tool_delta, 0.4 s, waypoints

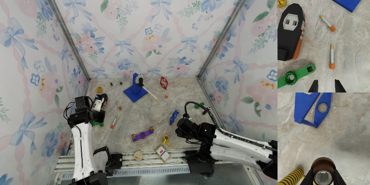R 281 776 278, -15 91 39, 97 21 -10, 28. L -227 646 341, 12 83 55, 98 -1 -19, 24. Camera 859, 1 78 62, 100 -1 0

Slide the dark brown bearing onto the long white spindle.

R527481478534522545472 L500500500500500500501
